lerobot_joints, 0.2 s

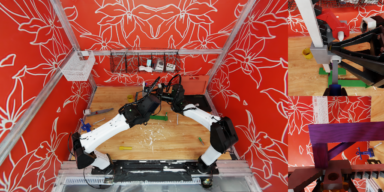R joints 29 97 70 23 -46 89, 369 34 309, 27 96 -4, -3 -3 -100, 32. L joints -56 83 87 -44 -42 -29, 303 49 317, 87 -9 -49, -11 -99 -1, 15. Camera -138 59 881, 65 1 -76, 0 -100 -1
{"right_j1.pos": 29.3, "right_j2.pos": 96.6, "right_j3.pos": 70.2, "right_j4.pos": 22.8, "right_j5.pos": -46.3, "right_j6.pos": 89.0, "right_grip.pos": 33, "left_j1.pos": -55.7, "left_j2.pos": 83.3, "left_j3.pos": 86.6, "left_j4.pos": -44.0, "left_j5.pos": -42.3, "left_j6.pos": -29.0, "left_grip.pos": 16}

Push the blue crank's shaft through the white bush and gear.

{"right_j1.pos": 29.3, "right_j2.pos": 96.6, "right_j3.pos": 70.2, "right_j4.pos": 22.8, "right_j5.pos": -46.2, "right_j6.pos": 89.0, "right_grip.pos": 0, "left_j1.pos": -55.7, "left_j2.pos": 84.1, "left_j3.pos": 87.2, "left_j4.pos": -43.8, "left_j5.pos": -42.2, "left_j6.pos": -28.9, "left_grip.pos": 0}
